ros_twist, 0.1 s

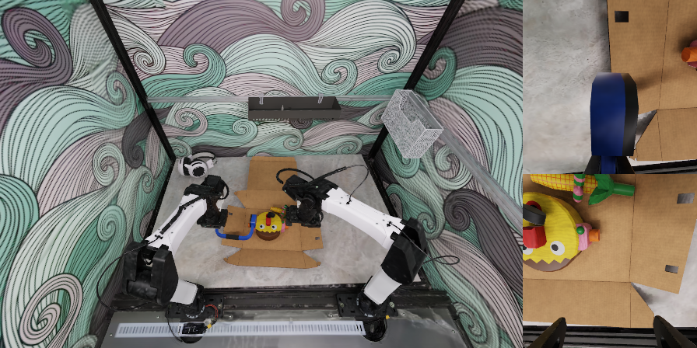R 244 -76 156, 9 9 -99, -5 -99 -9, 73. L 254 239 129, 8 -3 -100, -11 -99 2, 10. Camera -128 62 890, 65 0 -76, -1 -100 -1

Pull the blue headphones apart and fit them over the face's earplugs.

right_twist: {linear: {x: 0.000, y: 0.000, z: 0.000}, angular: {x: -0.03, y: -0.04, z: 0.02}}
right_gripper: {position: 0.073}
left_twist: {linear: {x: 0.001, y: -0.122, z: -0.006}, angular: {x: 0.00, y: -0.01, z: 0.04}}
left_gripper: {position: 0.000}
